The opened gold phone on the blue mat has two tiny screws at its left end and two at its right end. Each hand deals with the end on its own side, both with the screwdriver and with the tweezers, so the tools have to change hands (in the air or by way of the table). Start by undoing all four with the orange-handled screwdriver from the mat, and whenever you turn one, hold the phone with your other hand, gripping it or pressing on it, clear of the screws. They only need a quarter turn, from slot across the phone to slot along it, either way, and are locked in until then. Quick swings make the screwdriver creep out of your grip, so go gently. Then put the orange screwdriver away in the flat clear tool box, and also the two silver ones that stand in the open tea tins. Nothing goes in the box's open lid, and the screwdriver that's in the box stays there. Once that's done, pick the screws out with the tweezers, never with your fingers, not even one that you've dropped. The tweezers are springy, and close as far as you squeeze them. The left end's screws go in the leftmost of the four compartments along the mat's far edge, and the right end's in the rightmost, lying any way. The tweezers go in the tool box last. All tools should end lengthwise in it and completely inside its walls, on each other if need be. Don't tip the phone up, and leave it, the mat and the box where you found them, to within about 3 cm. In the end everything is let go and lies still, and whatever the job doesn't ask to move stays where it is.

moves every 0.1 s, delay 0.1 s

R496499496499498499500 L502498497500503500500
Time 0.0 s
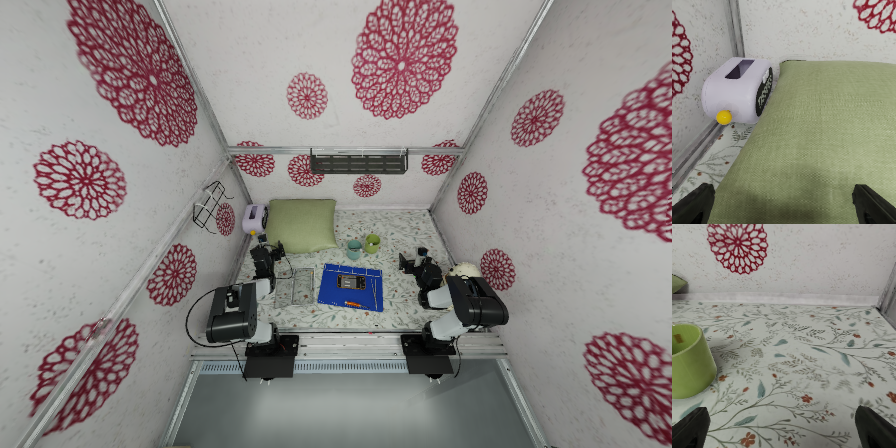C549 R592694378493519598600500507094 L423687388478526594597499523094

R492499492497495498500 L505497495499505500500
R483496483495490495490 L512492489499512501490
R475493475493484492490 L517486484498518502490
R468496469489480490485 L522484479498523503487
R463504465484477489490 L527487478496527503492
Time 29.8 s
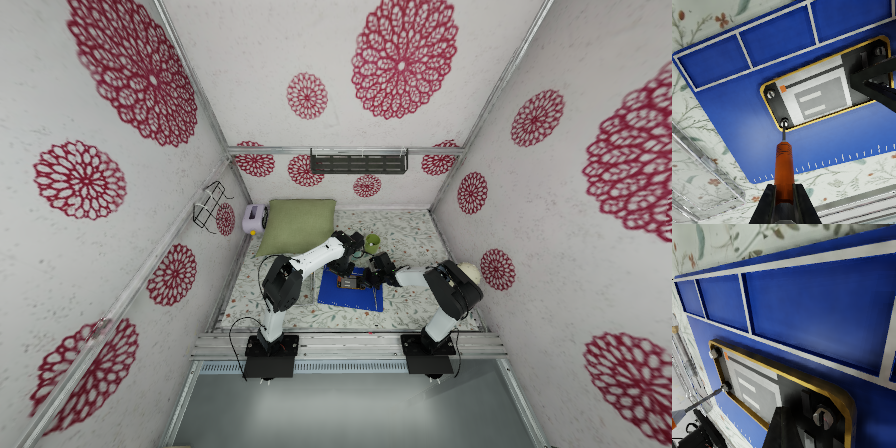C549 R529720352433573515571568481000 L508696349498600499585501447014

L501502499501545499490
L500502499501545499490
L501502499501545500490
L501502499500545500490
L501502499500545500490
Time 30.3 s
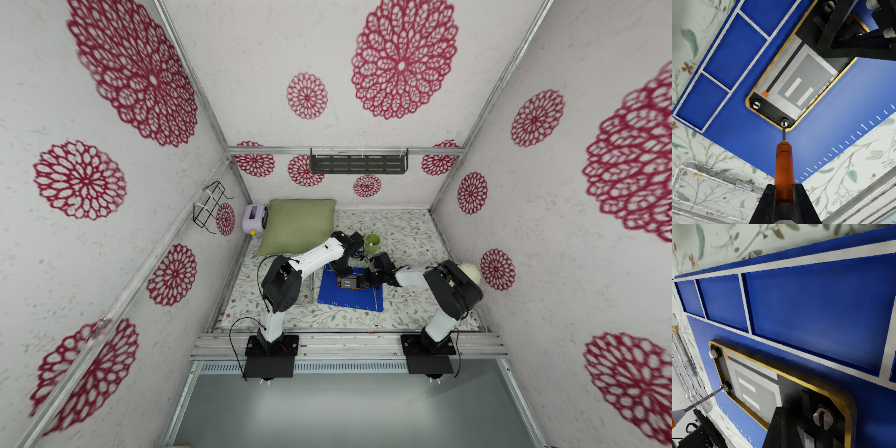C549 R529720352433573515571568481000 L508696349499600499547500412014

L500502499501545500490
L500502499501545499490
L500502499501541499490
L500502499500536500490
L500501499500526500490
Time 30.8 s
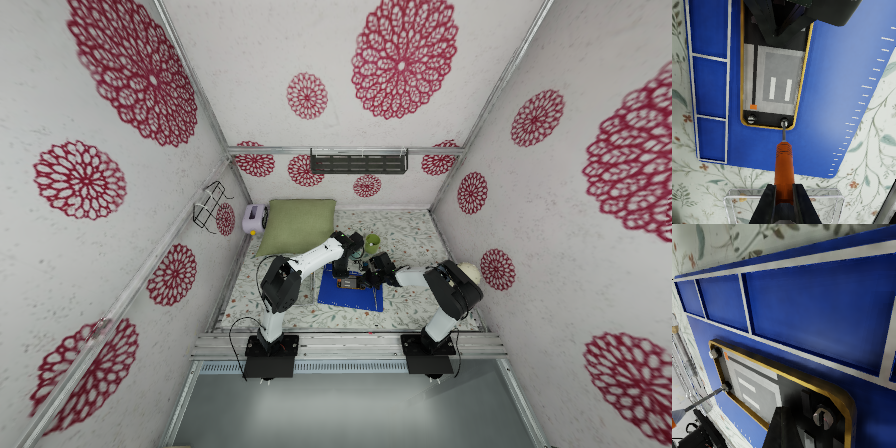C549 R529720352433573515571568481000 L507696349500600500497500400014

L500500499500517500490
L501495499500507500490
L501490500500501500490
L502487501500490500490
L505485502500480499490
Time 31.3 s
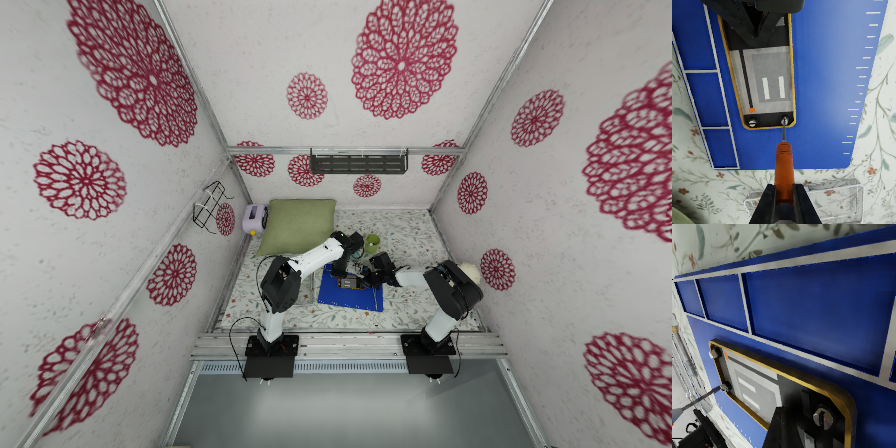C549 R529720352433573515571568481000 L507695350499600501482500402014

L506489502500470499490
L505493502499462499490
L505495502498458500490
L506494503498456499490
L507494503499455499490
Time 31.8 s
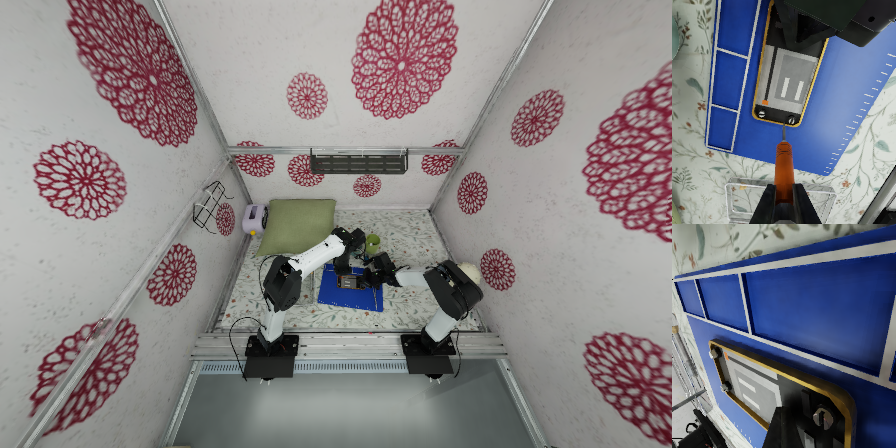C549 R529720352433573515571568481000 L509692352499600502517502402013

L506494503499454499490
L506494503499454499490
L506494503499454499490
L506494503499454499490
L506494503498454499490
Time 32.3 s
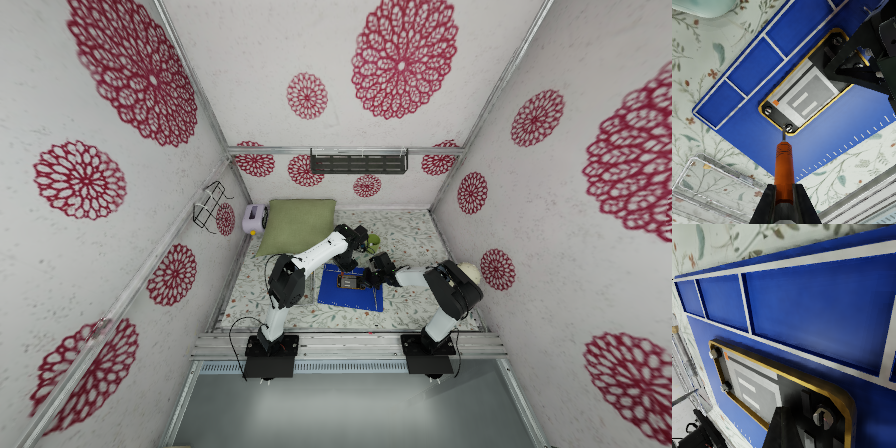C549 R529720352433573515571568481000 L511690354498600501564502424013

L506494503498454499490
L506494503498454499490
L504496502498456499490
L502498502498459499490
L498504504498468499490
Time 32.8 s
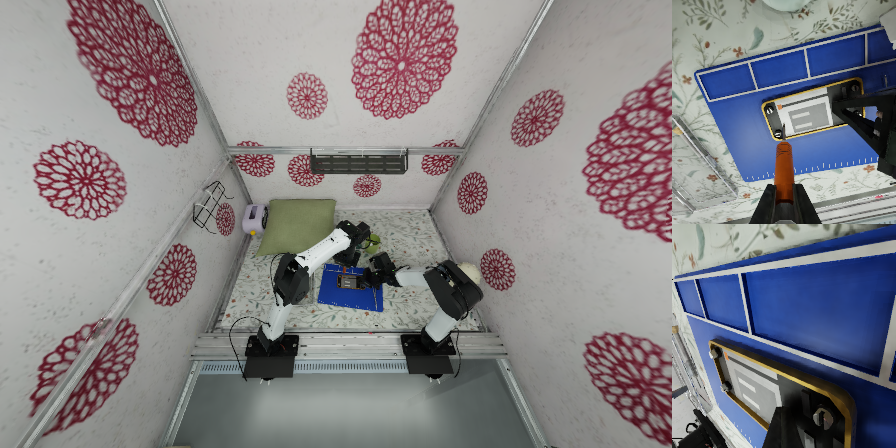C549 R529720352433573515571568481000 L513689356498600501594502466014

L495509506498477499490
L495510506498486499490
L496512504498492499490
L500509502499496499490
L503506500499497499490
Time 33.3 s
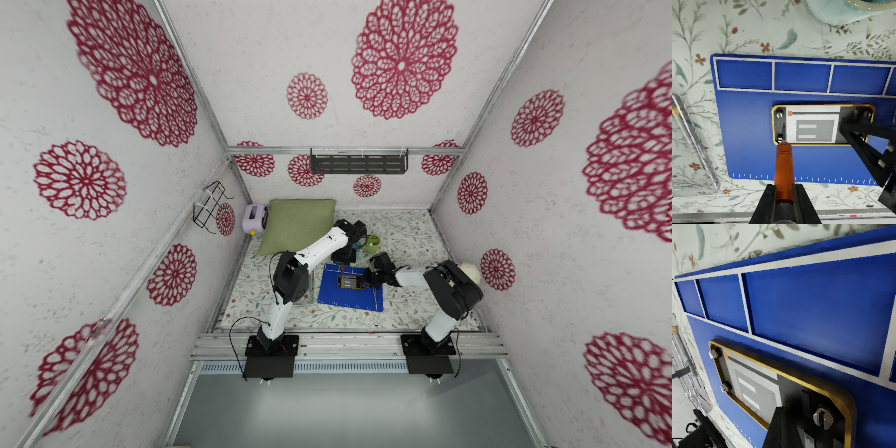C549 R529720352433573515571568481000 L510691359497600500599503487014

L504503499
L503503499
L503502499
L503503498
L503503498
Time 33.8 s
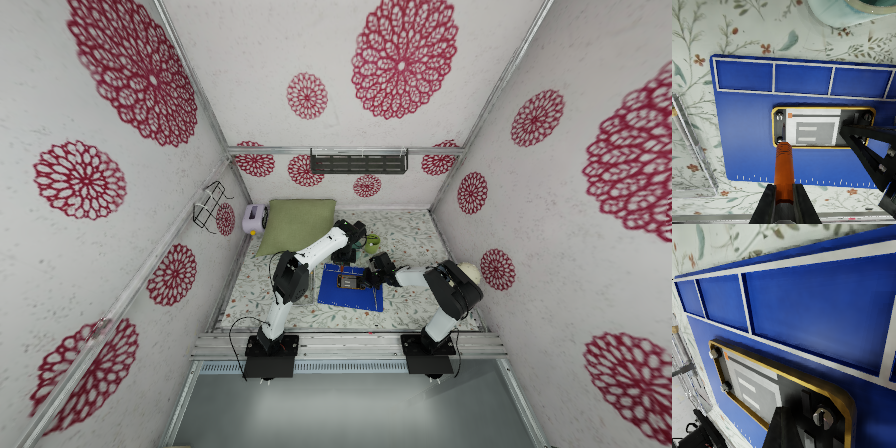C549 R529720352433573515571568481000 L510692359498600500599502489014

L502502498
L501502498
L501501499
hold
hold
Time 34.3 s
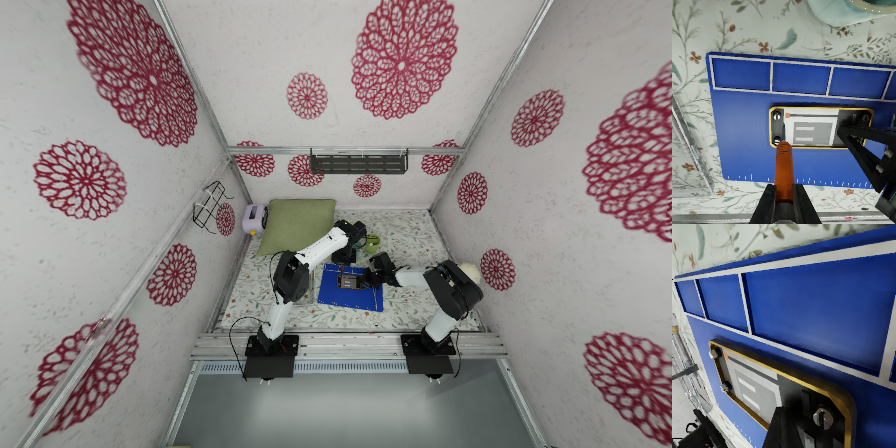C549 R529720352433573515571568481000 L511692359499600499600501490014

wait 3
L498500500500498500490
L496502500500495500490
L494504500500494500490
L493505501500493500490
L494502503501493499490
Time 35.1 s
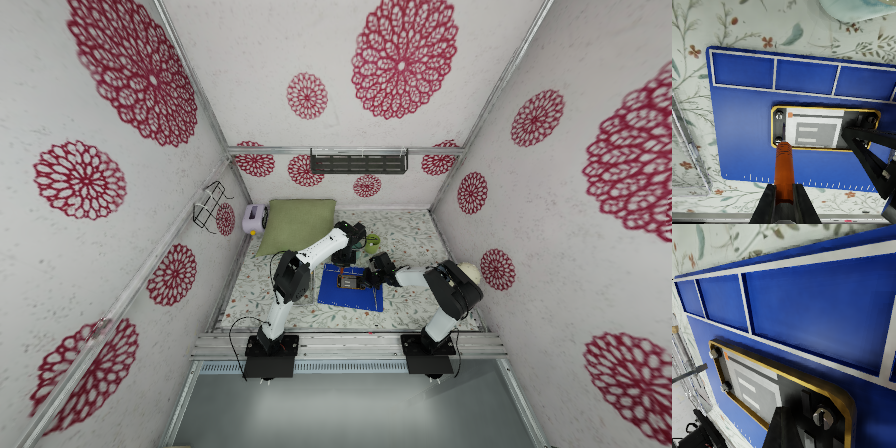C549 R529720352433573515571568481000 L510695358497600497600503494014

L496499504502495498490
L498498504503497498490
L499495503503498498490
L499495503503498498490
L499495503502499498490
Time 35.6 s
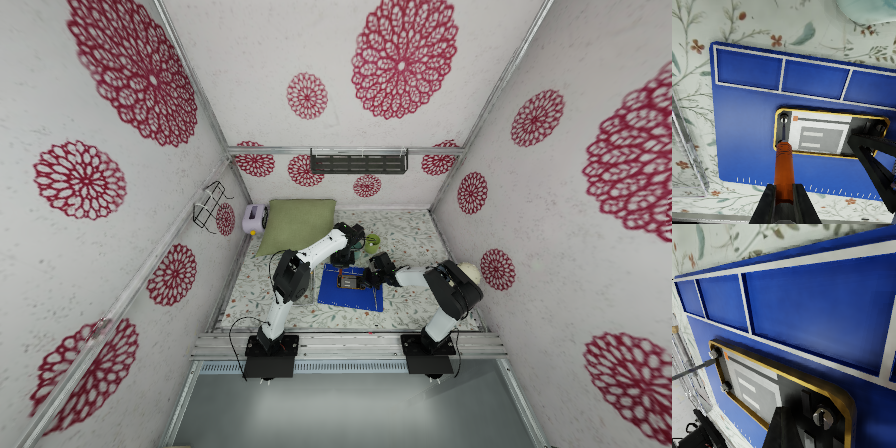C549 R529720352433573515571568481000 L509696358497600497600503498014

L499495503502499498490
L499495503502499498490
L499495503502499498490
L500495503
L500495503
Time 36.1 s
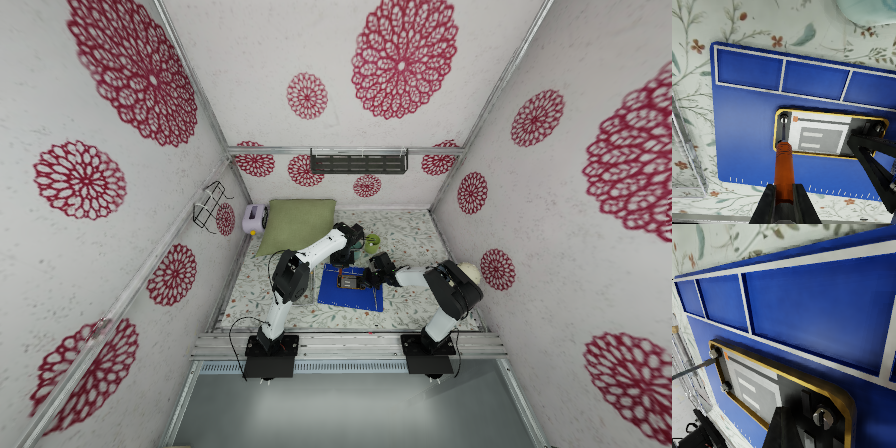C549 R529720352433573515571568481000 L509696359498600497600502498014

L500495501
L500495500
L500496499
L499497499
L499498499
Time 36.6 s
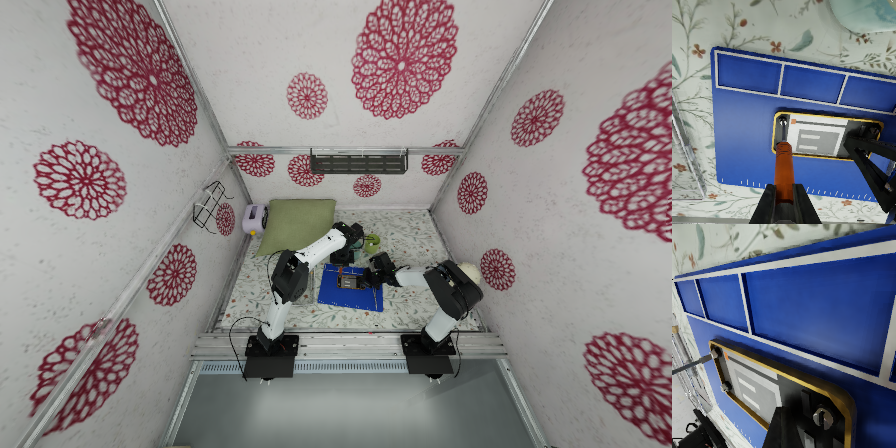C549 R529720352433573515571568481000 L509696359499600499600501499014

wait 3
L499500500
L500500501
L500501501
L500503502
L500503502
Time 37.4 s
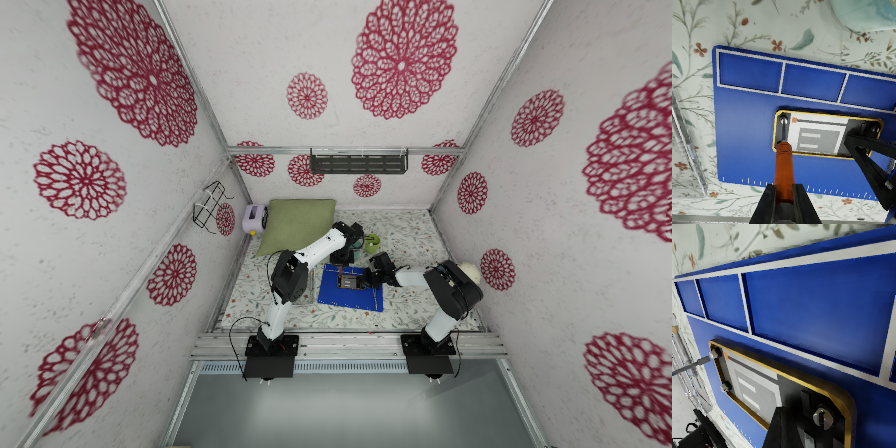C549 R529720352433573515571568481000 L509695359499600499600501499014

L500503501
L499504501
L499505500
L499506501
L500506501
L500505502
L500505502
L500504502
L500505502
L500505502
L500505502
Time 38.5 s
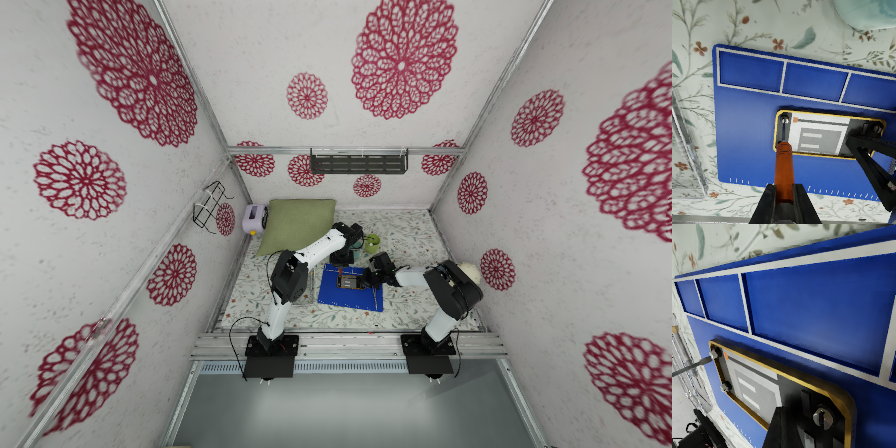C549 R529720352433573515571568481000 L508696359499600498600501499014

L501504502
L501504502
L501502502
L501500502
L503497501
L506494501
L508493500
L509493499
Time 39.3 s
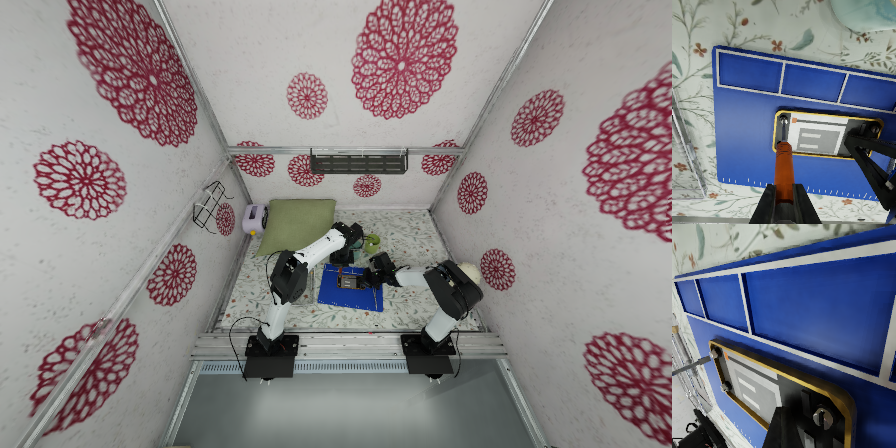C549 R529720352433573515571568481000 L509695359500600500600500499014

L505498496
L502501495497500503490
L501503494497500503490
L502502495498500503490
L502502495498500503490
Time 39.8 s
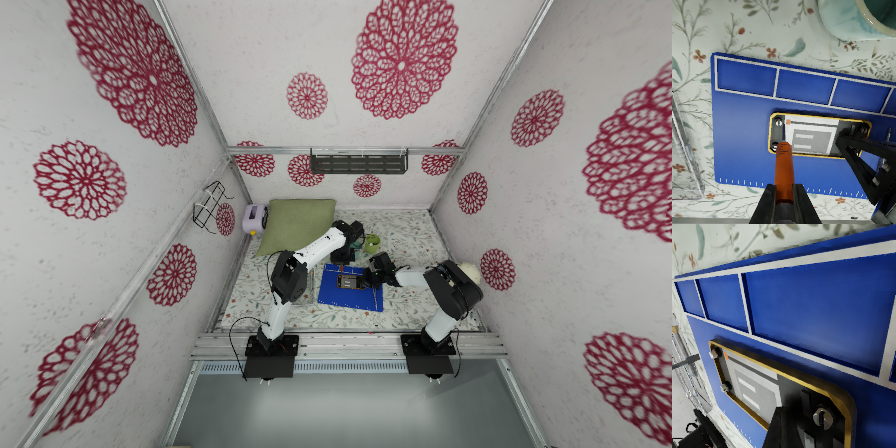C549 R529720352433573515571568481000 L510693360501600501600499500014

L502502495498500503490
L502502496
L500501497
hold
hold
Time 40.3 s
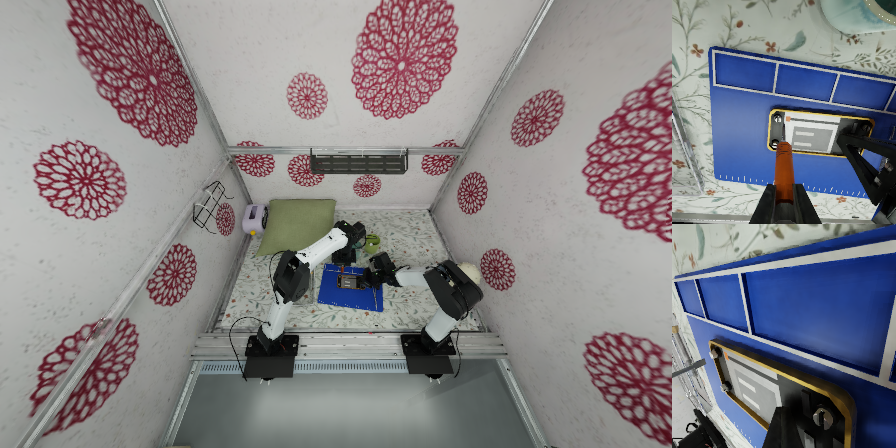C549 R529720352433573515571568481000 L511694359498600499600502499014

hold
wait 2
L499500501500498499490
L498500500500496499490
L496501500500494499490
L495503500500493499490
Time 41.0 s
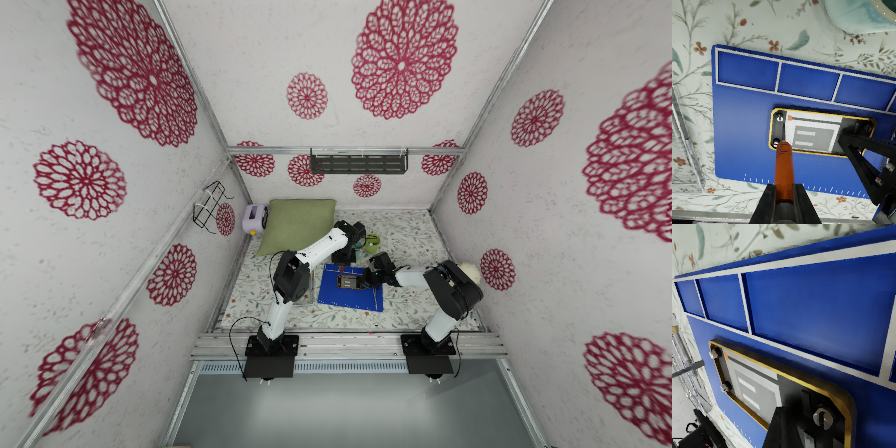C549 R529720352433573515571568481000 L510694359498600499600502501014

L496504500500495499490
L497503500500497499490
L498500501
L498499501
L497499501
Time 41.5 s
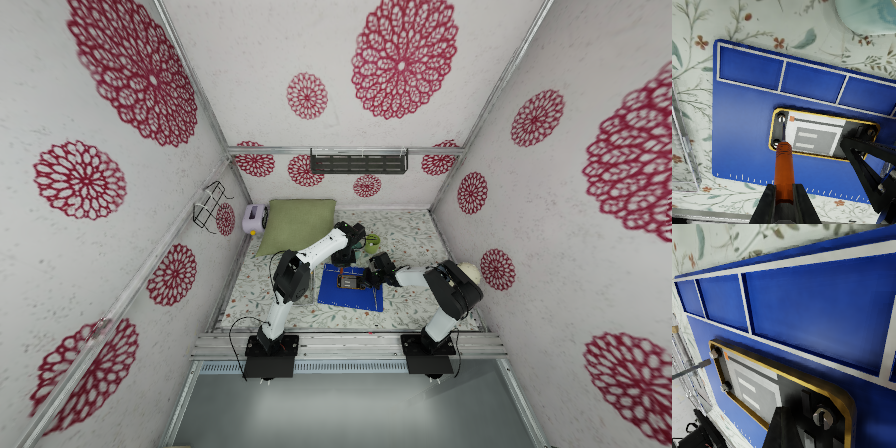C549 R529720352433573515571568481000 L510695359497600498600503505014

L497499501
L497499501
L498498501
L499497500
L501496500
L501495499
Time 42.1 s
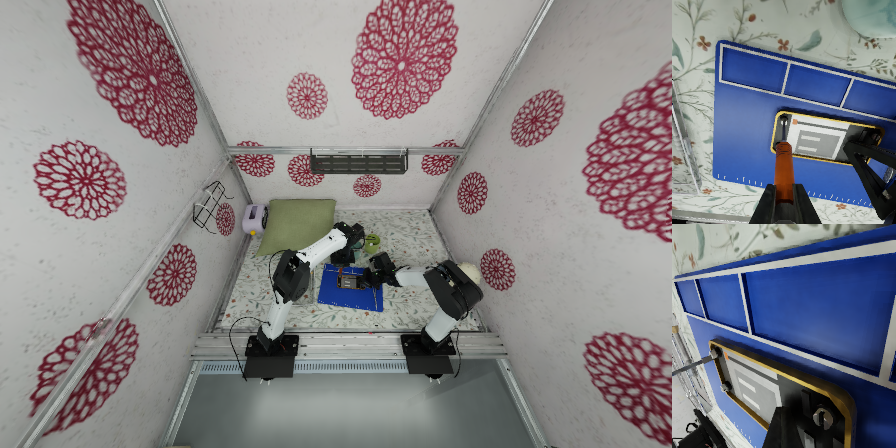C549 R529720352433573515571568481000 L509696359497600498600503506014

L501495500
L501496500
L501498500
hold
hold
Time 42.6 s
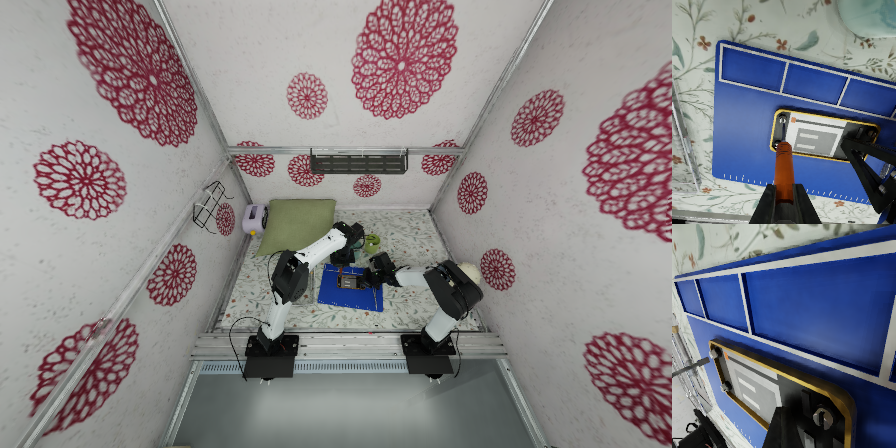C549 R529720352433573515571568481000 L509695359498600499600502506014

hold
L500500501
L499501501
L499501502
L499502503
L499503502
L500505502
L500505501
L499505499
L498506498
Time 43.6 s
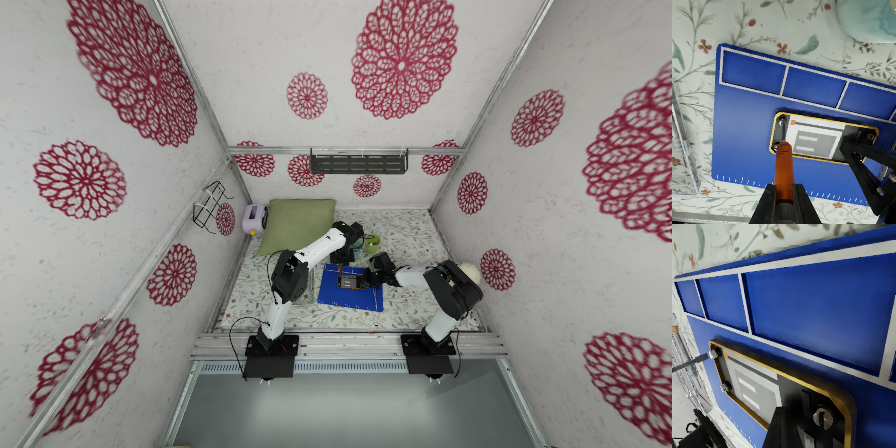C549 R529720352433573515571568481000 L509695360499600499600501507014

L498506498
L498505499
L499504500
L499503500
L499503500
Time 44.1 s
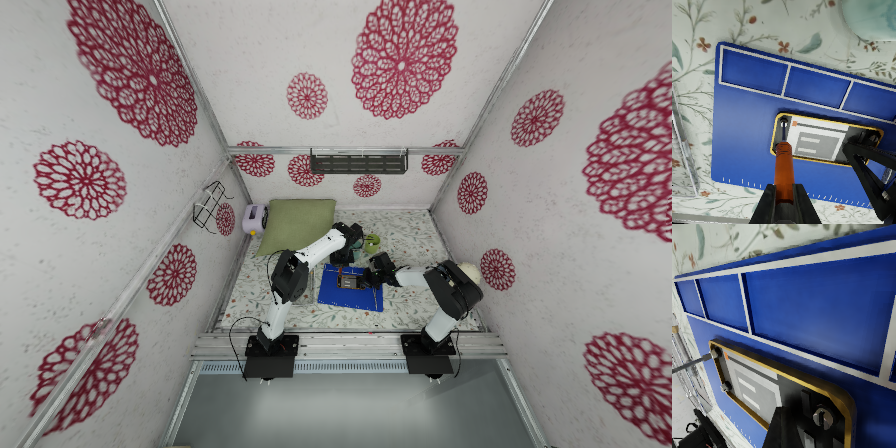C549 R529720352433573515571568481000 L509696360499600499600502507014

L499503500
L499503500
L499503500
L499503500
L499503500
L500503500
L500503500
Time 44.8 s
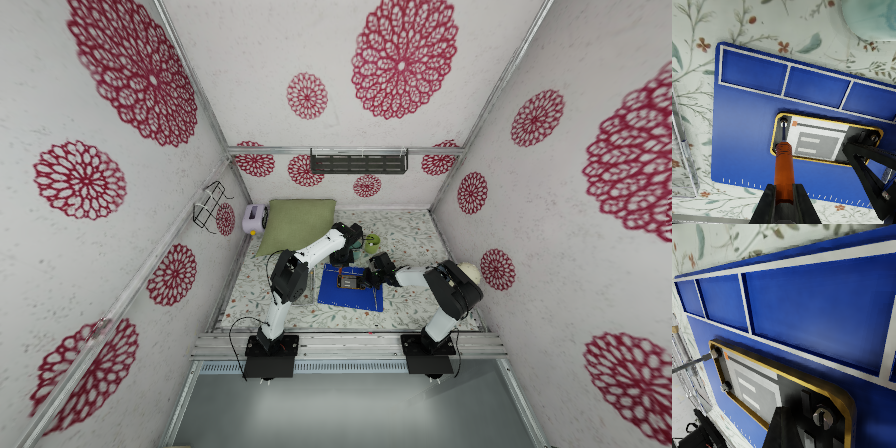C549 R529720352433573515571568481000 L508696359499600499600501507014

L500503500500504501490
L500503500500508501490
L500503500500518501490
L500503500500527501490
L501503500500534501490
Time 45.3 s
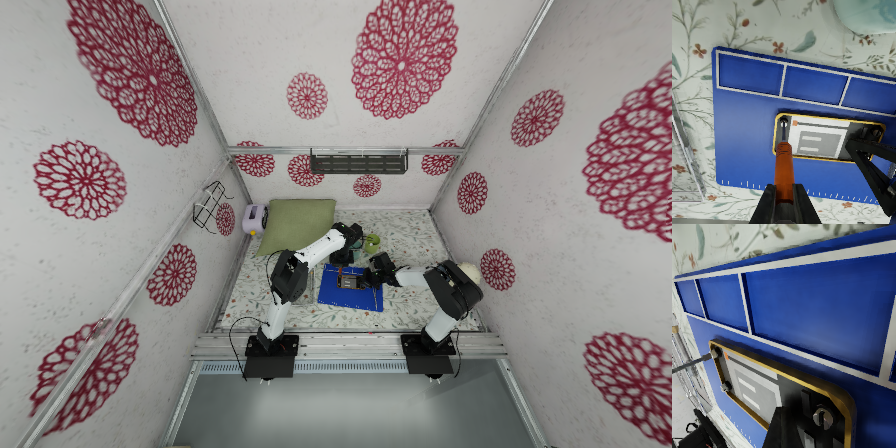C549 R529720352433573515571568481000 L508696359499600499600501497014

L501503500500538501490
L501503500500540501490
L501503500500542500490
L501503499500543500490
L501503499500543500490
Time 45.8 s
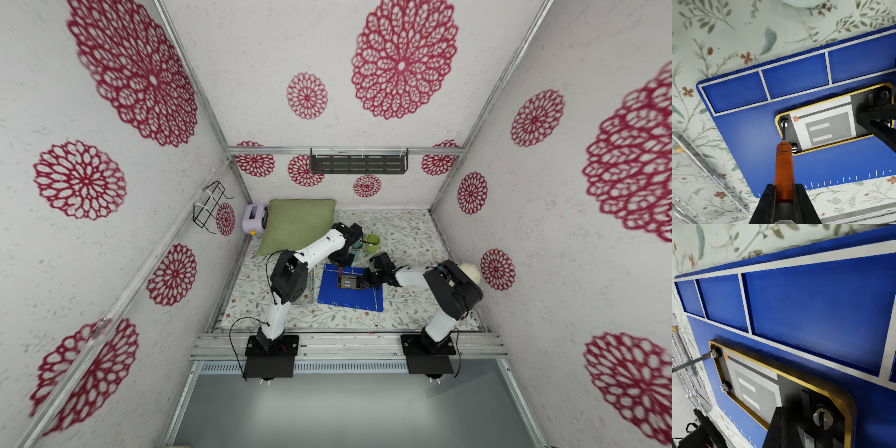C549 R529720352433573515571568481000 L508696359499600499588501453014

L502503499500543500490
L502503499500543501490
L502503499500543501490
L501503499500543500490
L501503499500543500490
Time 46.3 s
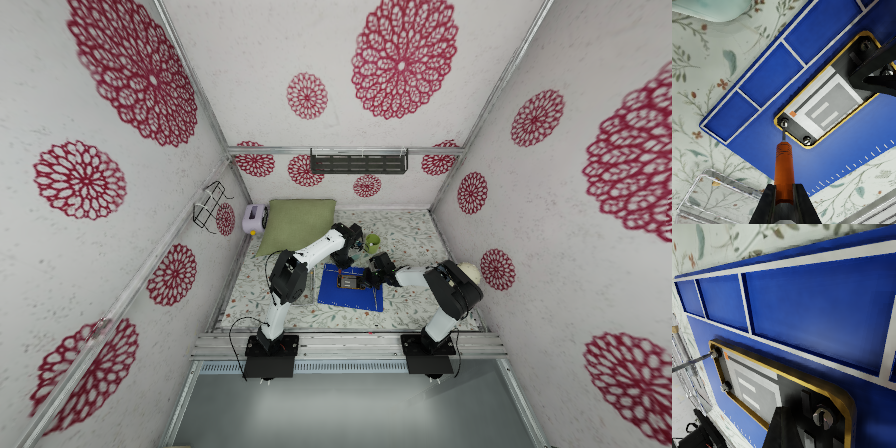C549 R529720352433573515571568481000 L508696359500600500550500414014

L501503499500543500490
L501503499500543501490
L501503499500543501490
L501503499500539501490
L501503499500536501490
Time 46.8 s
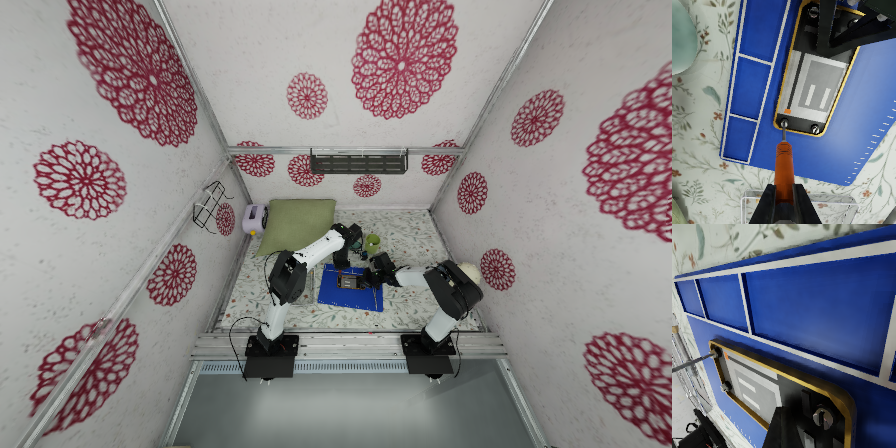C549 R529720352433573515571568481000 L508696359500600500507500400014

L501502499500526501490
L501502499500518500490
L500497499500509500490
L500492499501504500490
L496489498503495497490
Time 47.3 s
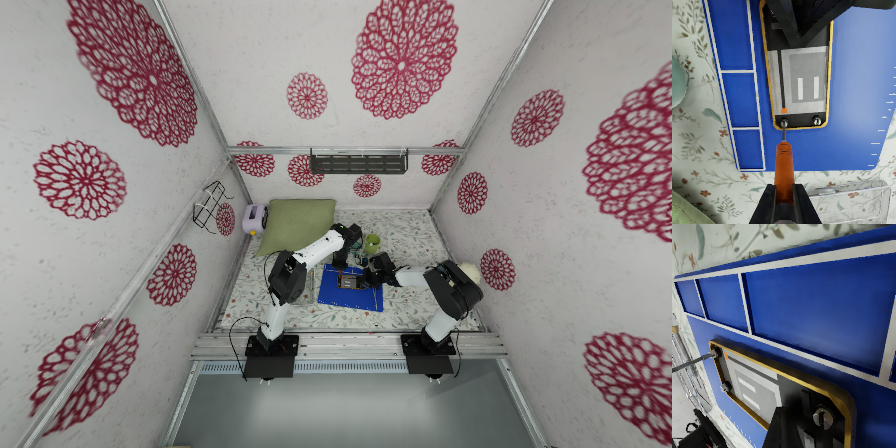C549 R529720352433573515571568481000 L508696359500600500481500402014

L492486497505488494490
R500497499 L488485495507480490490
R499494500 L488486496509474487490
R499486500 L491490497510471485490
R500479500 L495492499511469483490
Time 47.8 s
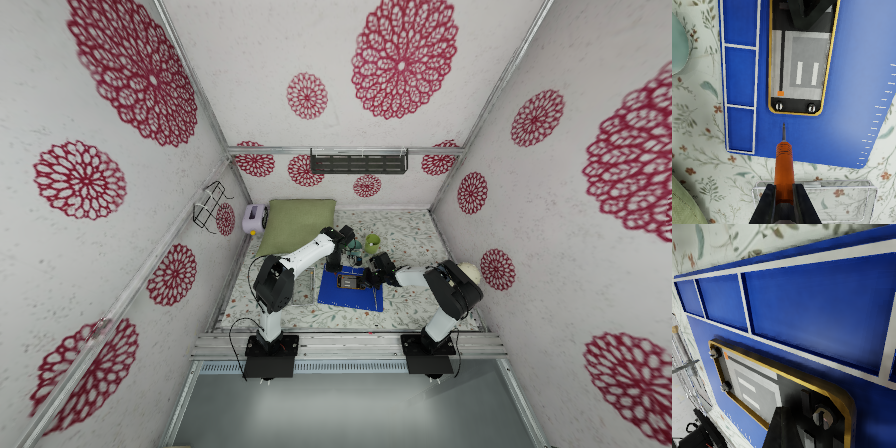C549 R529719352434573515571568481000 L502694356506600506498506400014

R505472501 L498495501512468482490
R507465505504500501500 L500495502512468482490
R507458508511498501514 L500496504512467482490
R505453509517496502506 L501495506513467482490
R497449508526493501505 L502495505514467482490
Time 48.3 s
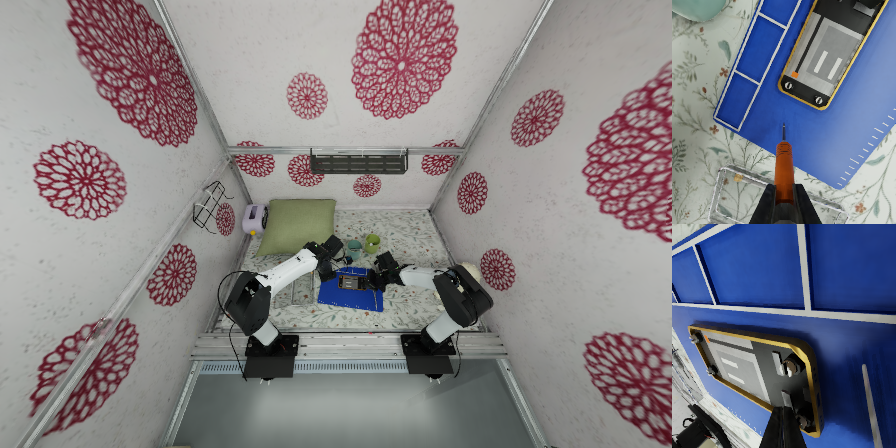C549 R536717346440579508576560474006 L495696351516596521535514408014

R493449504531491499500 L503495504514467481490
R490452500533490497505 L505494504514467481490
R487452498534489496505 L505494505514467481490
R488452500535491496507 L505494506514466481490
R489452501536491496505 L504494506515466481490
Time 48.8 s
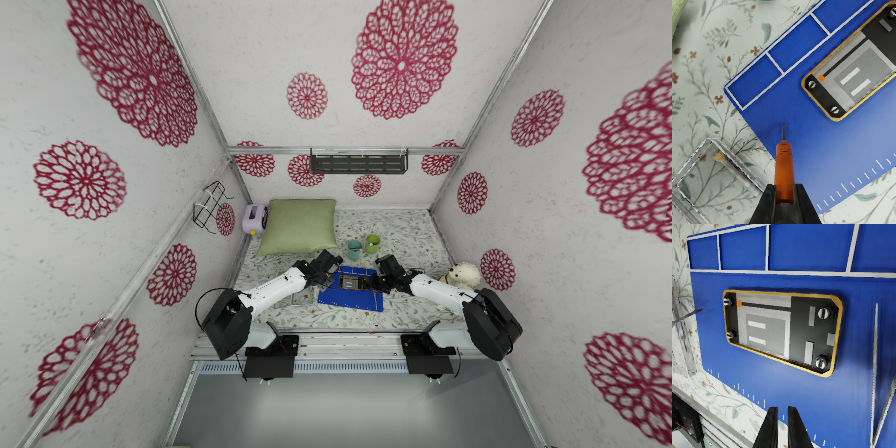C549 R537706340445581521583556498009 L492698348519590540569516430014

R489451501536492496506 L505494506515466481490
R489449501536492497500 L505493507515465481490
R488448501535493498506 L505492507515466481490
R489448500535493498505 L504492507515466481490
R489447499535493498507 L503491508513471483490
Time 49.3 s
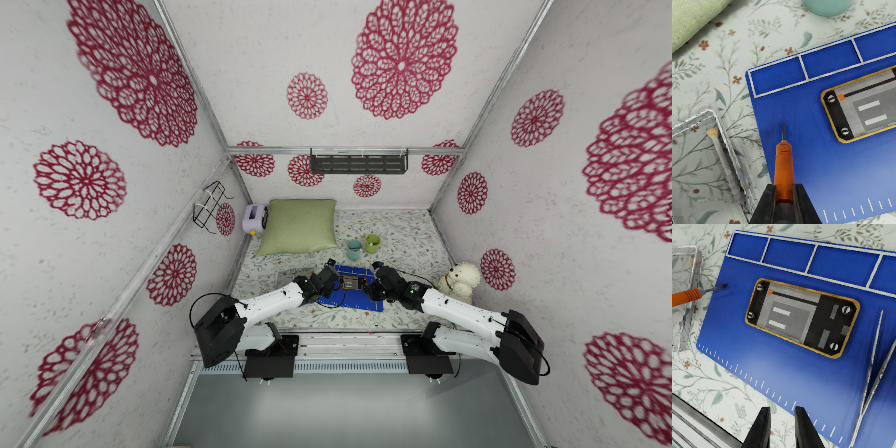C549 R535698333452579538588540527018 L491701345514581557591511461014

R490446499534494499505 L502490509512476485490
R490444498534494500506 L502489509509483489490
R490443498534495501500 L503491508507489493490
R489441497533495502506 L504492506506493495490
R488439497532495503500 L505493506505496496490
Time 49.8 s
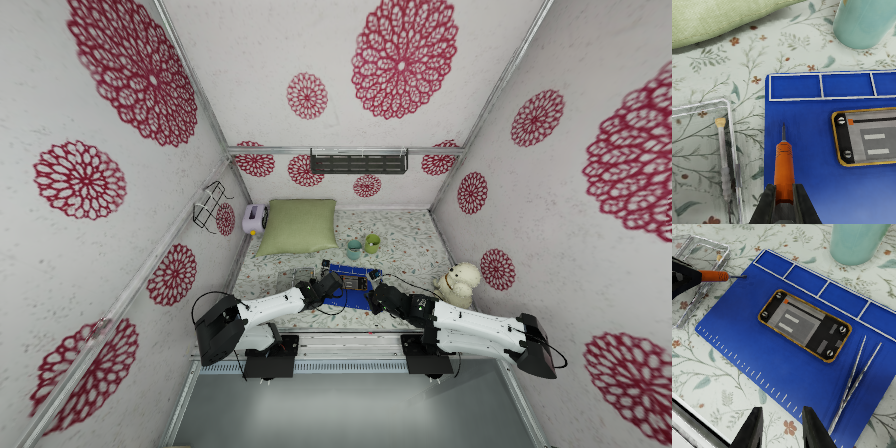C549 R535690326457571555585513550027 L490701346510575566598503482014

R488442501527497506500 L505494505504497497490
R488443503523499509500 L504494504504498498490
R488448507517501513500 L504495503503498498490
R487452506512501515500 L503496502
R486455507508501517500 L502498502
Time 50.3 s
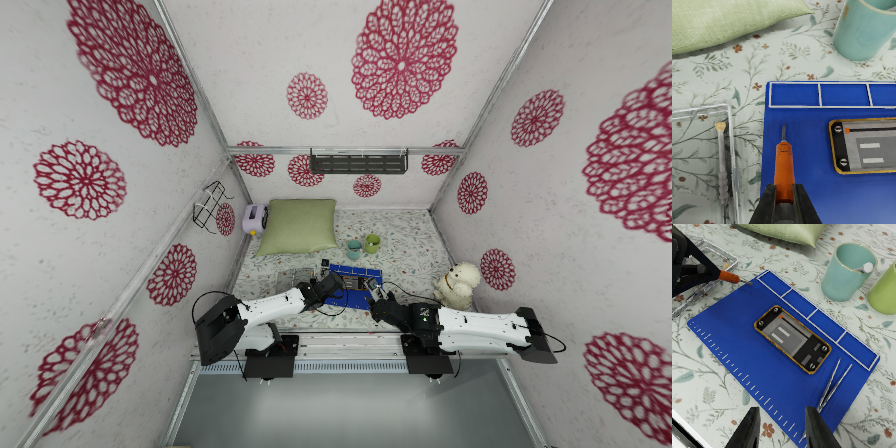C549 R535685324460563567581491558030 L491699347510572569599501485014

R484456505507500517500 L502499502
R483457504506500518500 L502499501
R483457504506500518500
R484462503505500517500 L502498500
R486473502503500513500 L502498500
